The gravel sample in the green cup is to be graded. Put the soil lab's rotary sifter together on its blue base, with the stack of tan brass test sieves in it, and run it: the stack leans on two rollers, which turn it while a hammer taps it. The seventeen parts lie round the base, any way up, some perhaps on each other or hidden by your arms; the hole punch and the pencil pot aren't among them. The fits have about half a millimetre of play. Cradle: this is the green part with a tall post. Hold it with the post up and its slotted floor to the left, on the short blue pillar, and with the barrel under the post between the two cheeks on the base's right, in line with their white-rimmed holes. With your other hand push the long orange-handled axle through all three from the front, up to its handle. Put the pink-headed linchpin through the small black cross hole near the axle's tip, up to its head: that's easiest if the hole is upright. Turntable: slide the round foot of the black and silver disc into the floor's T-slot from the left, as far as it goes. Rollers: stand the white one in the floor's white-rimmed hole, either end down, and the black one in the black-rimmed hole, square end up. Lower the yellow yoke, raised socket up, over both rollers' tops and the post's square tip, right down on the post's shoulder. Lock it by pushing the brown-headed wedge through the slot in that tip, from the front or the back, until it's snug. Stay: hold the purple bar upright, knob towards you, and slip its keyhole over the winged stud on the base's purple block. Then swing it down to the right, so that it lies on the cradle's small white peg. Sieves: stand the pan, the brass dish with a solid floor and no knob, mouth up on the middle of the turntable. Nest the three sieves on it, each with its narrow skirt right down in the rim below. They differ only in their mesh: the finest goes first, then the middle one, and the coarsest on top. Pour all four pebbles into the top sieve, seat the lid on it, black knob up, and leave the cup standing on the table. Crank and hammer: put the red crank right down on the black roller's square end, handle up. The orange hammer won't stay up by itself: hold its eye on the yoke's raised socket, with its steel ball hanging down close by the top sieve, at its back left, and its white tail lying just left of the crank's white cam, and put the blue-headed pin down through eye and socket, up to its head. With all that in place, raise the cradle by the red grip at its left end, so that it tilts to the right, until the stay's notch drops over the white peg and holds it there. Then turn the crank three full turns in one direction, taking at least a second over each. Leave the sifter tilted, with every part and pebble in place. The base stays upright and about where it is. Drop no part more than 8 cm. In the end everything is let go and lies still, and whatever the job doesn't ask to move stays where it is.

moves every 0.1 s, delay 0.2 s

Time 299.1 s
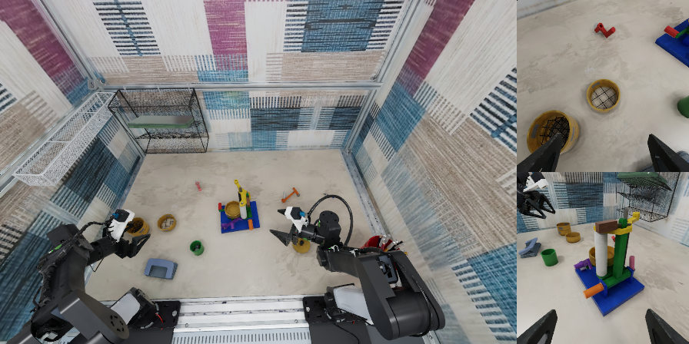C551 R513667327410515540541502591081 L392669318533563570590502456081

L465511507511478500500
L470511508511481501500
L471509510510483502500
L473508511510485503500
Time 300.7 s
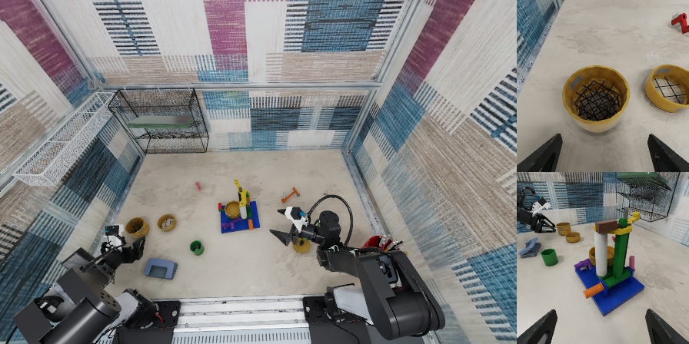C551 R513667327410515540541502591081 L377689319501553585600498500081

L492492504503498504500
L492492504503498504500
L492492504503498503500
L493492504503498503500
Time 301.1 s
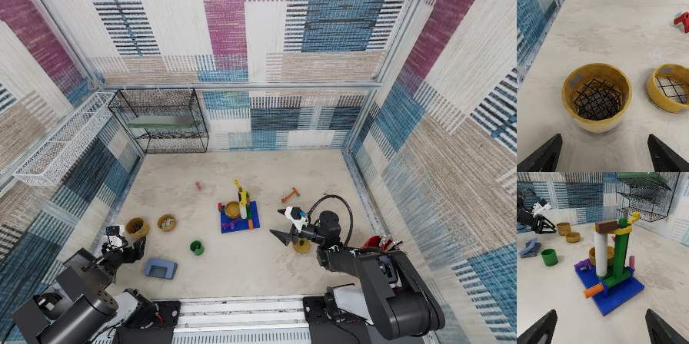C551 R513667327410515540541502591082 L376690319500553585600498501081

L495494503502499503500
L496495502
L497496501
L498497501
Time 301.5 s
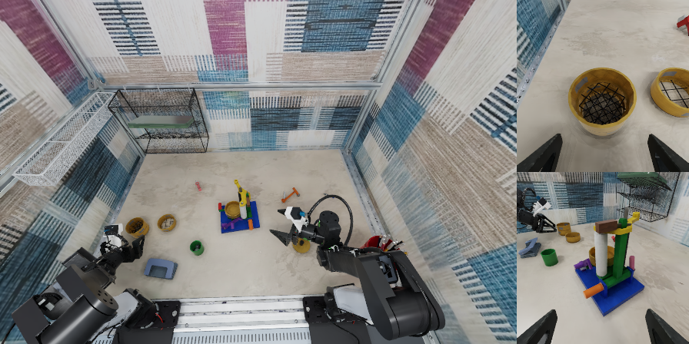C551 R513667327410515540541502591082 L375689319498552586600499502081

L499498501
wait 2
L499502505
L499504509
L498506511500501499500
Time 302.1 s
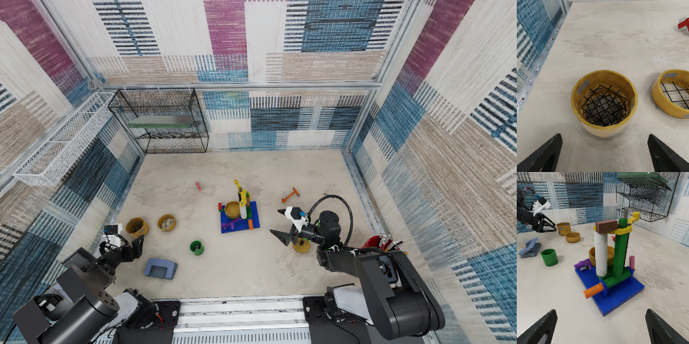C551 R513667327410515540541502591082 L375688320498551586600501502081

L497505511
L495503510
L494500511
L494500511
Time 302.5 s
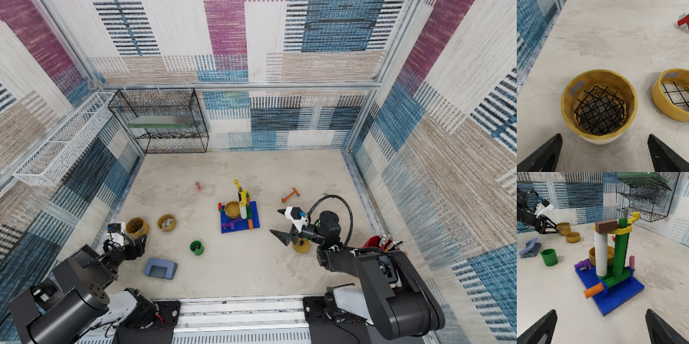C551 R513667327410515540541502591082 L376691322500552585600499501081

L494500511
L495500508
L495499505
L495499503
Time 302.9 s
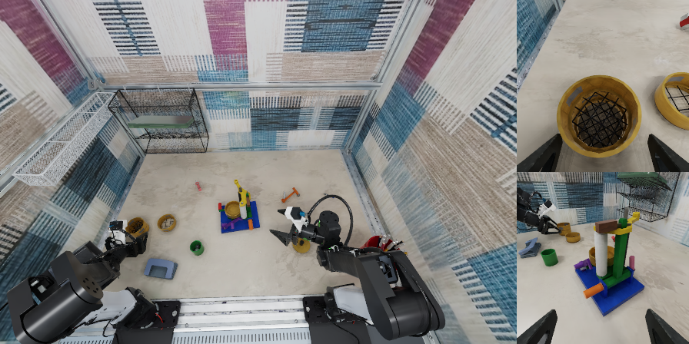C551 R513667327410515540541502591082 L376692325500552586600499501081

L496499502
L497500502
L497500502
L498500502
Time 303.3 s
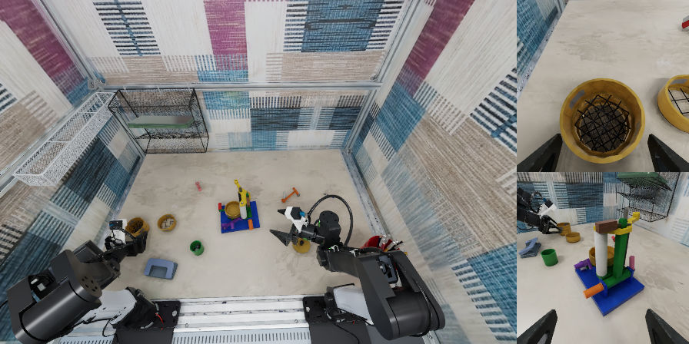C551 R513667327410515540541502591082 L375691325499551586600500501081

hold
hold
hold
L500501503501501500500
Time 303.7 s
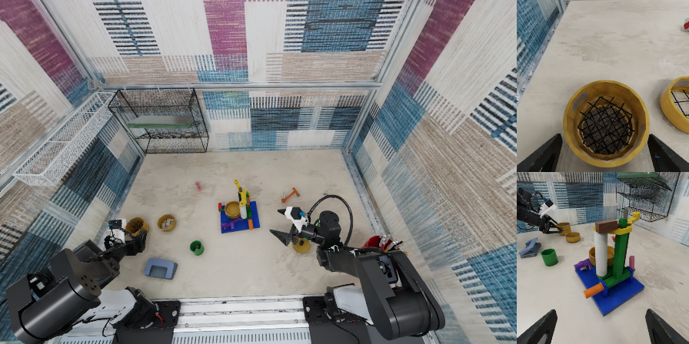C551 R513667327410515540541502591082 L374691326499551586600500502081

L499502505
L499502507
L499501508
L499500508
L498501508
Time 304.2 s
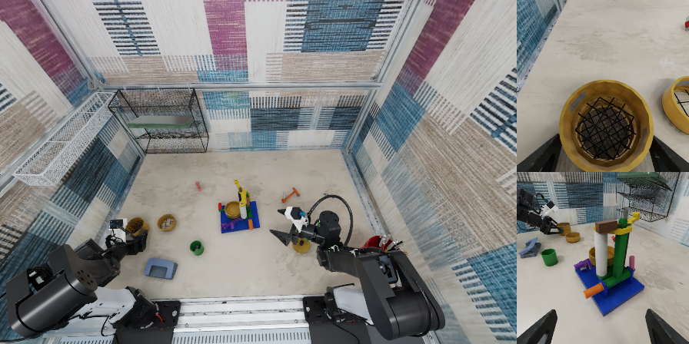C551 R513667327410515540541502591082 L374693327500551586600499501081

L499502507
L499503507
L500502504
L499500503
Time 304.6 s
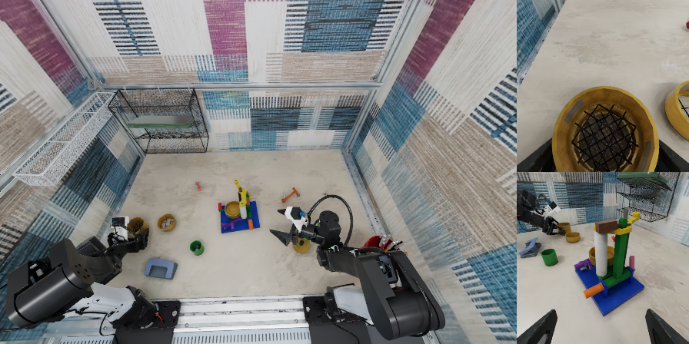C551 R513667327410515540541502591082 L375694330500551586600499500081

L498498501
hold
hold
L500500500500500500460
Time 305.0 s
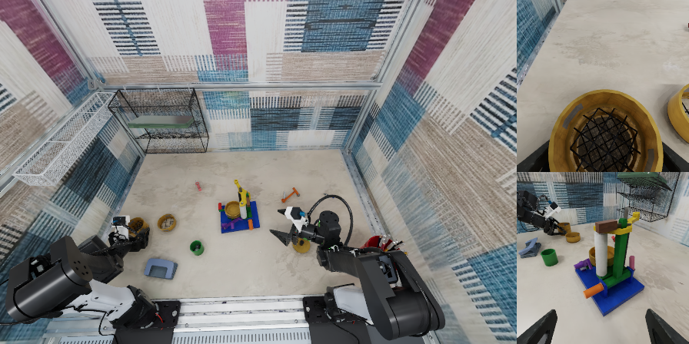C551 R513667327410515540541502591082 L374694330500550586600500501081

L500500500500500500460
L500500500499500500460
L500500500499500500460
L500500499499500500460
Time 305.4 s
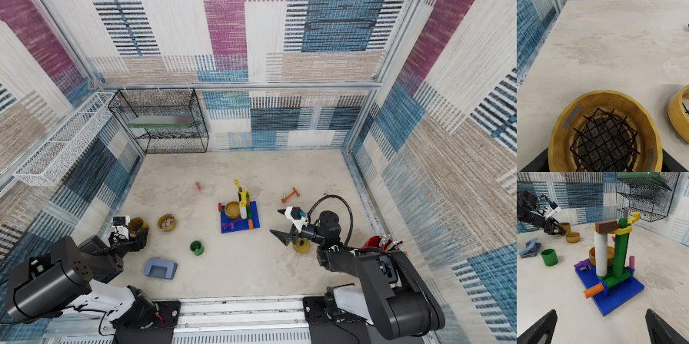C551 R513667327410515540541502591082 L374694330499550586600500501070

hold
hold
hold
hold
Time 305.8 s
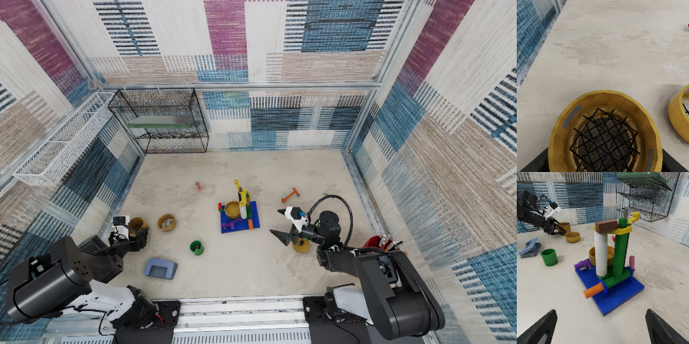C551 R513667327410515540541502591082 L374694330500550586600500501070

hold
hold
hold
L501486500
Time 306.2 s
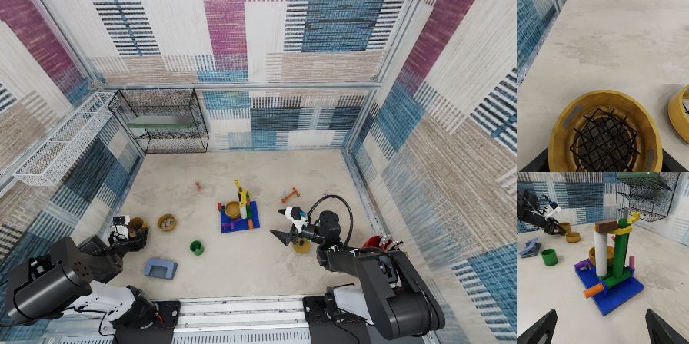C551 R513667327410515540541502591082 L374694330499551586600500501070

L501471500
L501472501
L499477505503501501490
L499490505503502500490
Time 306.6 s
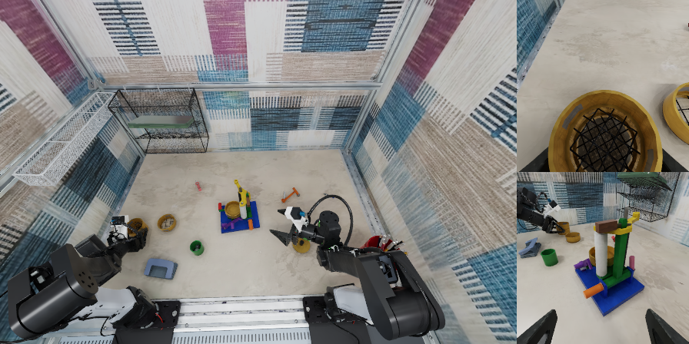C551 R513667327410515540541502591082 L375691329499553585600499502070

L500494504503502500490
L498490507505502502490
L498489508505502503490
L497489508506502503490
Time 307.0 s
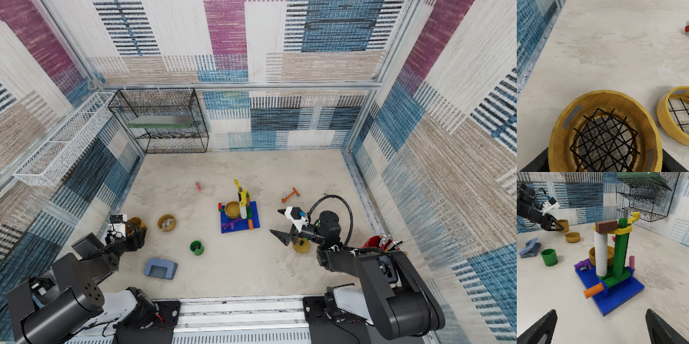C551 R513667327410515540541502591082 L375689328499555584600497503070

L497489508505502503490
L498490507505502502490
L499492505504502501490
L500495503
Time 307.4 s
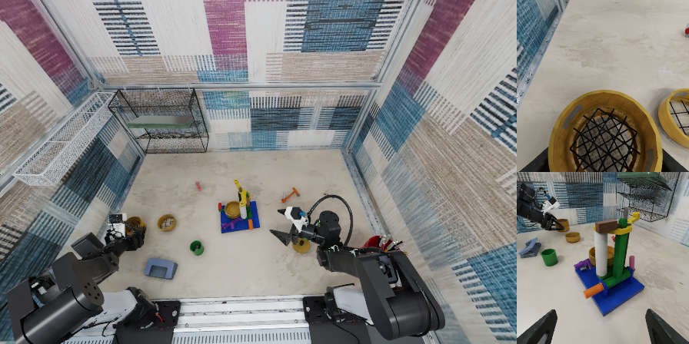C551 R513667327410515540541502591082 L374688329498553585600499502070

L500498501
hold
hold
hold
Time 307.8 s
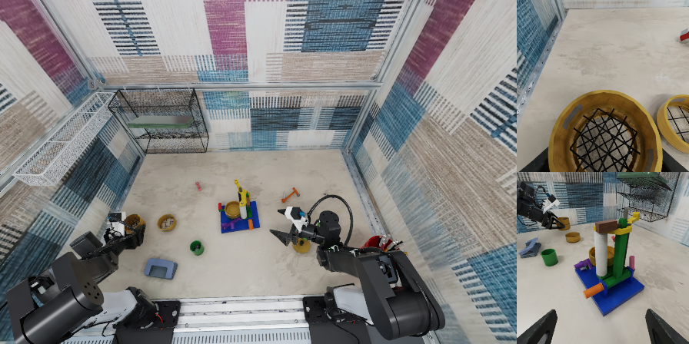C551 R513667327410515540541502591082 L375686330500550587600500500070

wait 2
L514496499498504499490
L529490499496508498490
L531488499496509497490
L540481501497512499490
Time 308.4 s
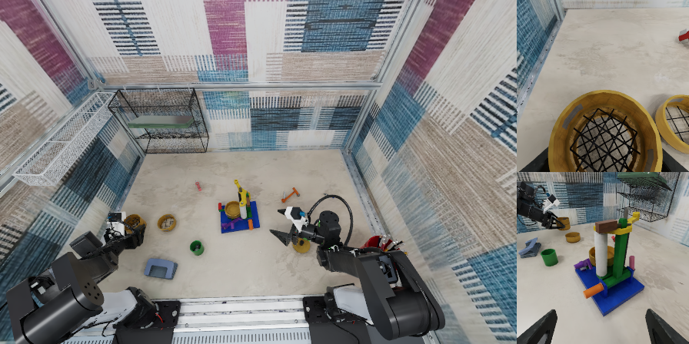C551 R513667327410515540541502591082 L377685331503551586600499498070

L545480502497515499490
L550481502497516500490
L547483502497515500490
L542487502497514500490
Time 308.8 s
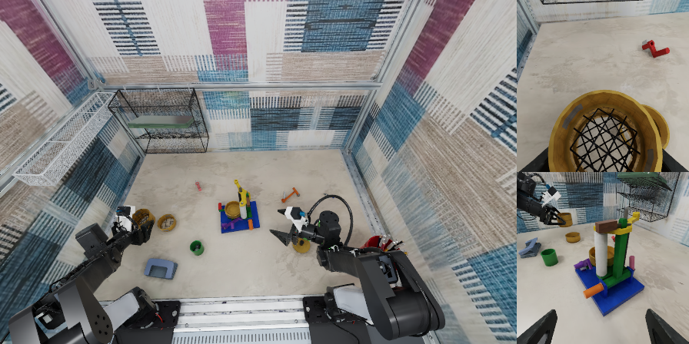C551 R513667327410515540541502591082 L391676333517549585598500480070

L527495499496508500490
L527495501497508501490
L531493502498509502490
L537489505499512503490
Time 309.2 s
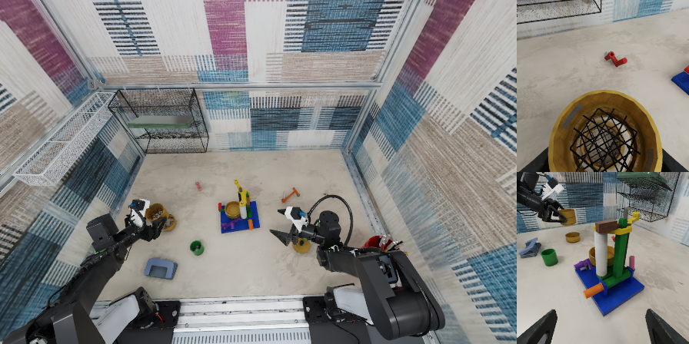C551 R513667327410515540541502591082 L403673335530550581594499465070

L526489504500508502490
L524491504500507502490
L528494504499508502490
L537494506499511502490
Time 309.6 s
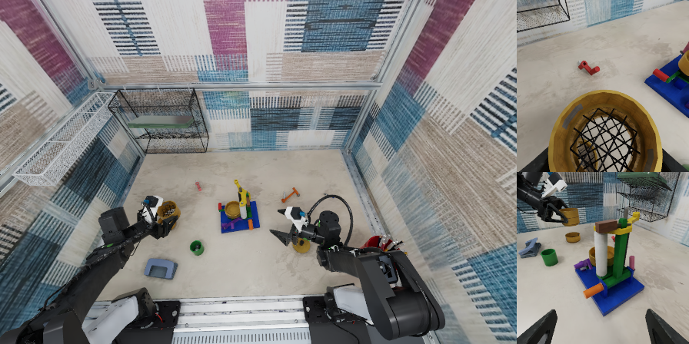C551 R513667327410515540541502591082 L415669336542549576588501452070

L528495505499508502490
L525497506499507502490
L528497507500508502490
L536497508500511502490
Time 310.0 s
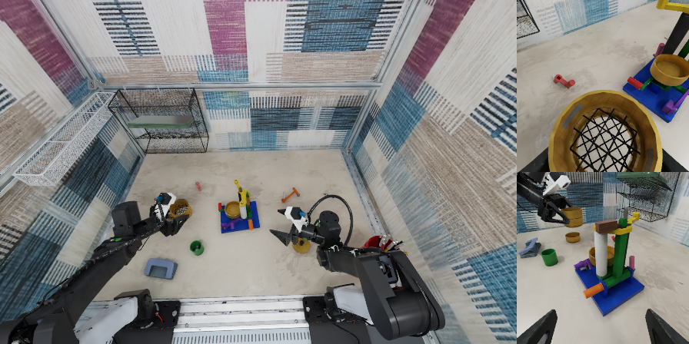C551 R513667327410515540541502591082 L427668337552550570580501440070

L528496507501508502490
L526493509502507502490
L529492510502508502490
L536492512502511502490
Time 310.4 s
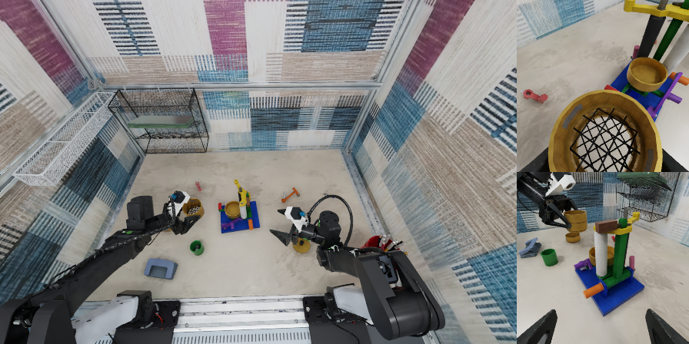C551 R513667327410515540541502591082 L438668337561551560570500429070

L528493509502509502490
L527492509503508502490
L531491509503510502490
L539490510503512502490
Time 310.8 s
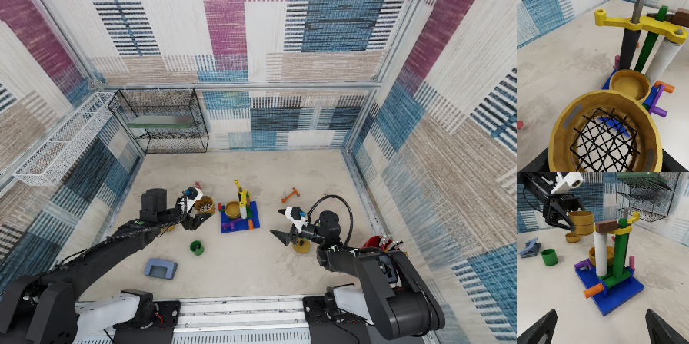C551 R513667327410515540541502591082 L450667339568552551560499420070

L539493510503512502490
L533496507503510501490
L525499506503508501490
L521499505503507501490
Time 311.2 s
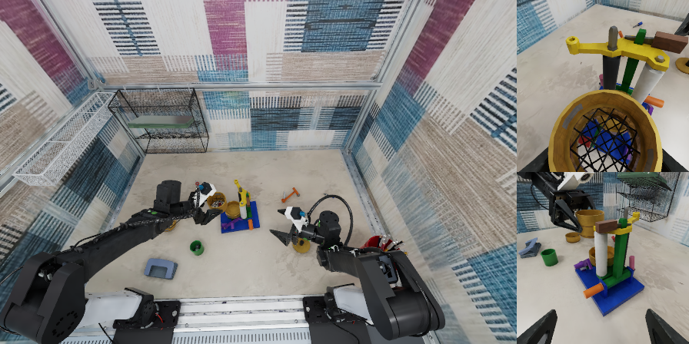C551 R513667327410515540541502591082 L463665342574552542549500413070

L514496505504505501490
L511498504504503500490
L508501502503502500490
L507505502
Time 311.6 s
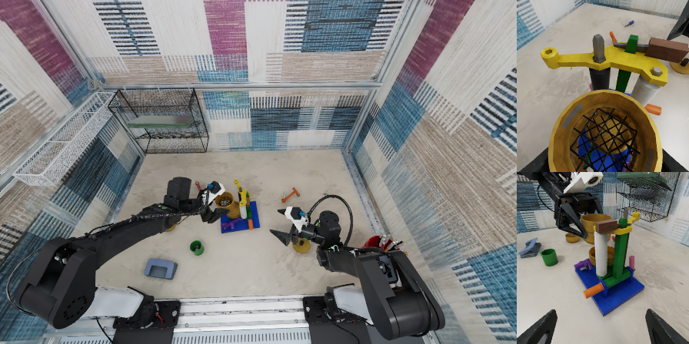C551 R513667327410515540541502591082 L467666343576553538545500411070

L506507501
L505507501
L505507500
L504509499
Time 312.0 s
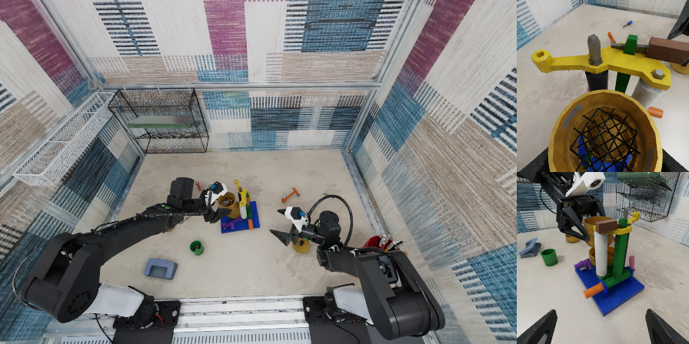C551 R513667327410515540541502591082 L469667344577552537543501410070

L502509499
L500509498
L499508497
L498508497
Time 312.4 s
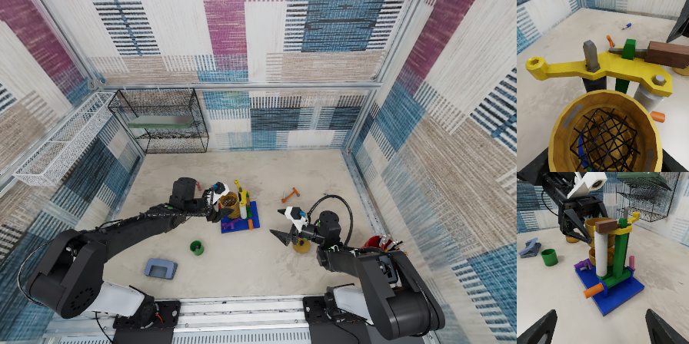C551 R513667327410515540541502591082 L471668345578550538542503409070

L498509497
L498508497
L498504499
hold
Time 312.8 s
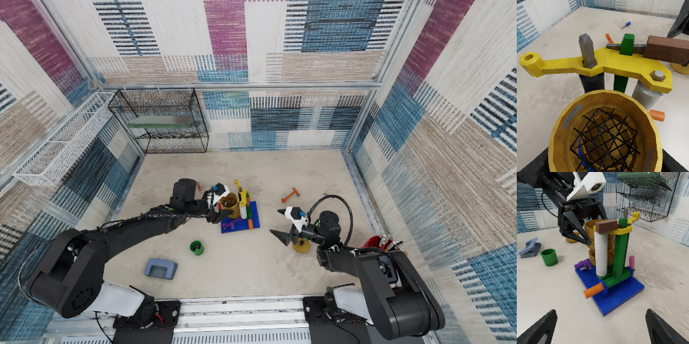C551 R513667327410515540541502591082 L471669344577551537542502409070

hold
hold
hold
hold
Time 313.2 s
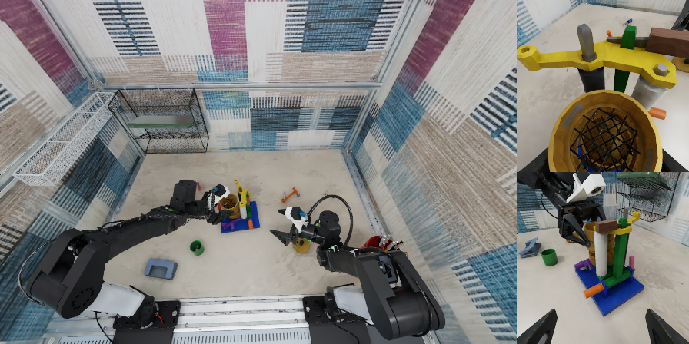C551 R513667327410515540541502591082 L471670344577552538543503410070

hold
L503501500499501499490
L505502501499502499490
L508504501499503498490
L509504501499503498490
L508501501499503497490
L506497501500503497490
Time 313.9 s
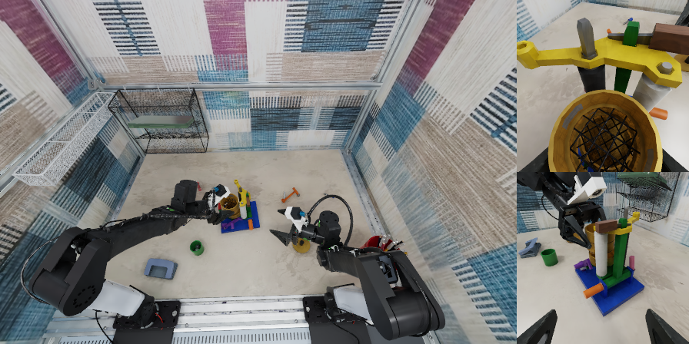C551 R513667327410515540541502591082 L471672344577552537543502410070

L505497501500502498490
L505497500500502498490
L504497500500502498490
L504497500500502498490
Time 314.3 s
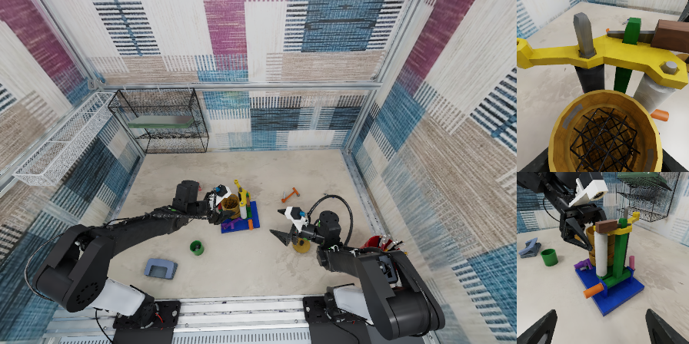C551 R513667327410515540541502591082 L472672344577552537543502410070

L503497500
L502497501
L502497501
L501497502
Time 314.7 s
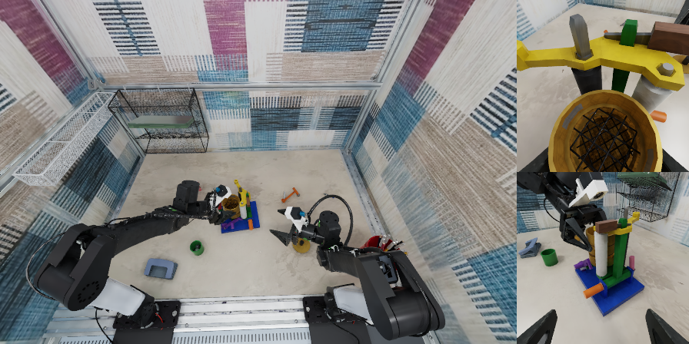C551 R513667327410515540541502591082 L473672344578551536541500409070

L501497502
L500498501
hold
hold
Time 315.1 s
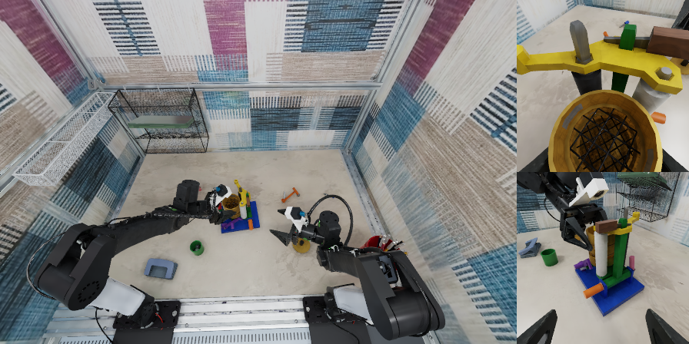C551 R513667327410515540541502591082 L473671344579550536541501409070

hold
L500503500499501501490
L501505500
L501508500
L501511499498501502490
L501508499
L500505500
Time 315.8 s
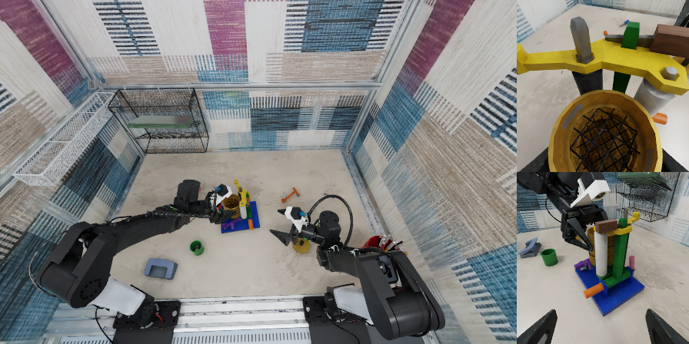C551 R513667327410515540541502591082 L473673344579551535541499409070

L500502499
L500502499
L500502499
L500502499
L500502499
L499502500
L499502500
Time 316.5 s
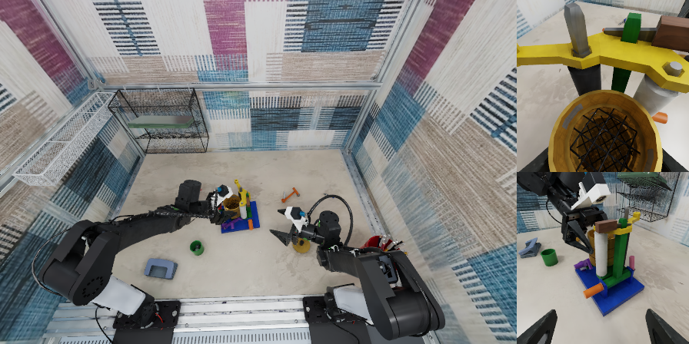C551 R513667327410515540541502591082 L474673344579551534540499408070

L499502500
L499502500
L499502500
hold
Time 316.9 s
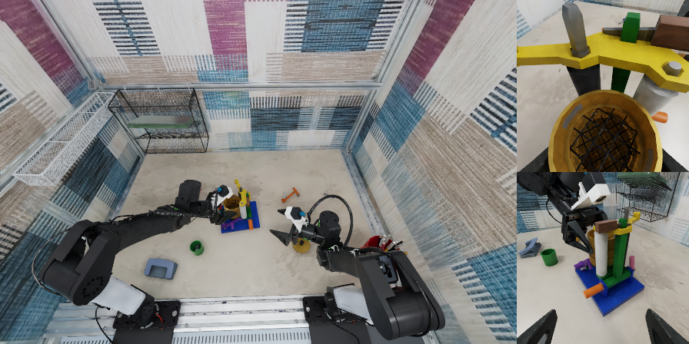C551 R513667327410515540541502591082 L474673344579552534540500408070

L499502500500500500514
L499502500500500500508
L499502500500500500506
L498506497
L497509495496499502500
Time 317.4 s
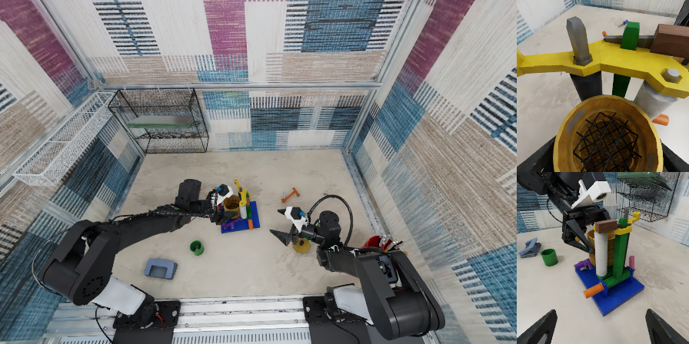C551 R513667327410515540541502591082 L474672346579550535539502408077

L497509495496499502500
L497509495496499502500
L497509495497499501500
L497508496497499501500
L498507496497499501500
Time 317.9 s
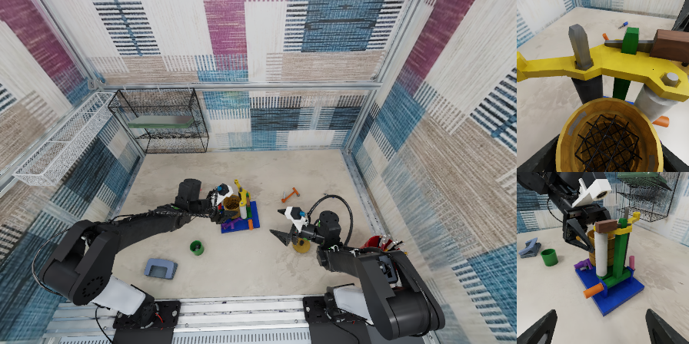C551 R513667327410515540541502591082 L474672345579550535539501408077

L498504499
L499503499
L499502500
L499502500
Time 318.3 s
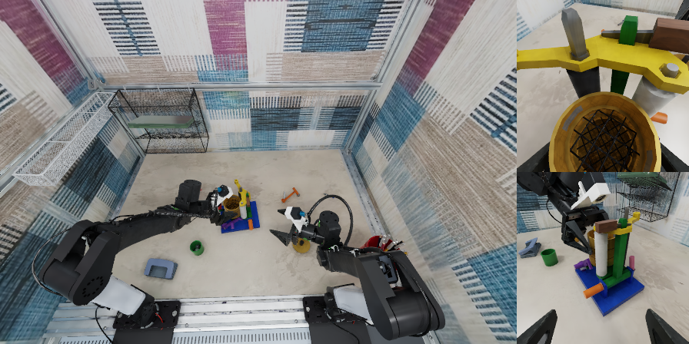C551 R513667327410515540541502591082 L474673344579551534539500408077

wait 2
L488496493499500501500
L476490486498501502500
L475487484
L469482485500501502514
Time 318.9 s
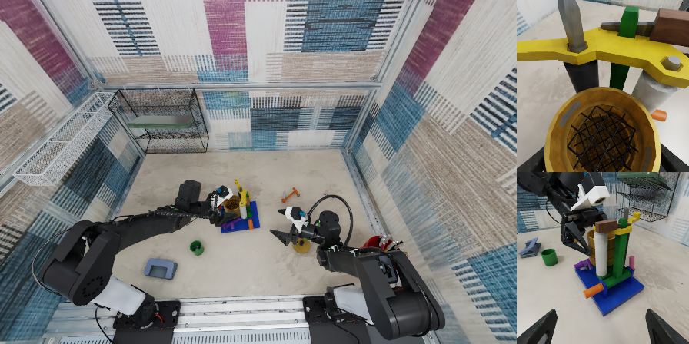C551 R513667327410515540541502591082 L471675342577554533541497409077

L467487483499502503514
L460496482497500505508
L458500482496499507500
L458503482495498507500
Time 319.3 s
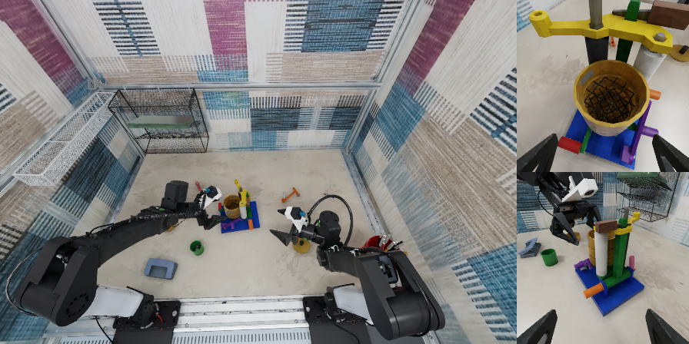C551 R513667327410515540541502591082 L459671340574557535545498411090

L473501485496500505500
L472501486496500505500
L468501486497499506500
L459500488497496507500
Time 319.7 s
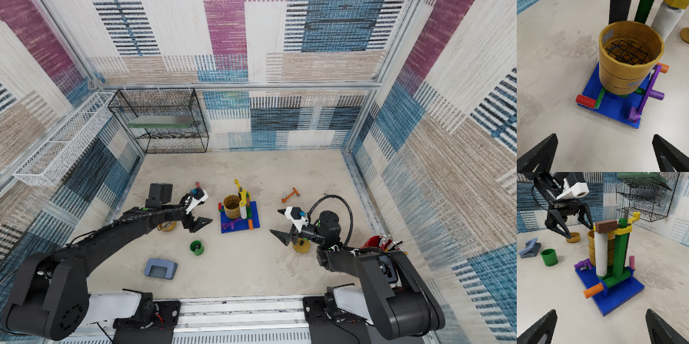C551 R513667327410515540541502591082 L448673337568565535549496413090

L468496491499498506500
L469497491499498507500
L465498492498498508500
L457496494499496509500
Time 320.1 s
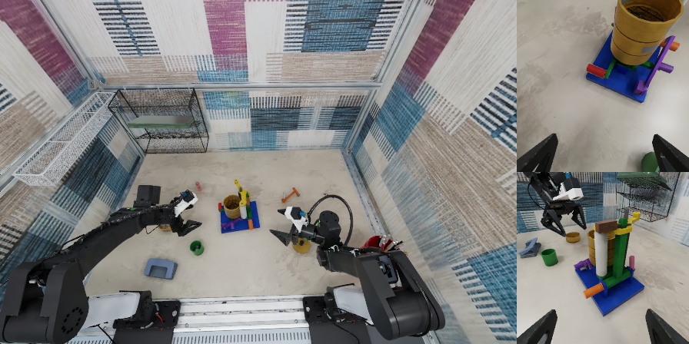C551 R513667327410515540541502591082 L437676334562571535555494417090

L467493497500497507500
L467493497500498507500
L465494496499497507500
L456494497499495509500
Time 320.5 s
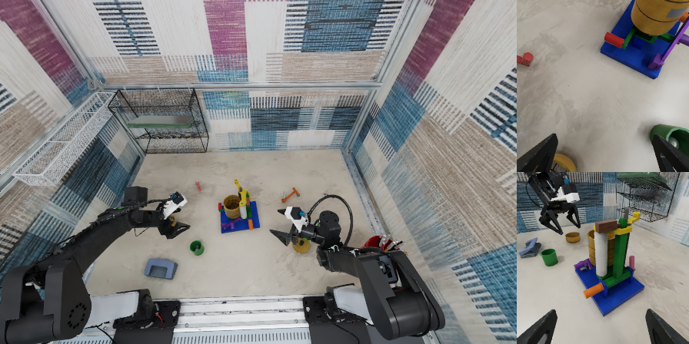C551 R513667327410515540541502591082 L426677333555576536561494421090

L467495497499497507500
L467498496498497507500
L467499496497497507500
L464499497497496507500
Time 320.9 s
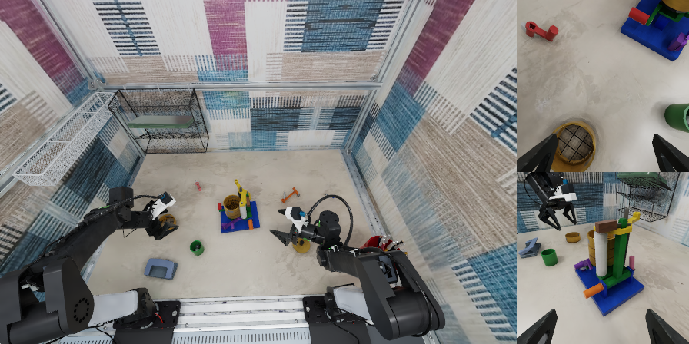C551 R513667327410515540541502591082 L413677332546580538567497426090

L468497498498497507500
L478496498499499505500
L485500500499500504500
L490504502499501503500
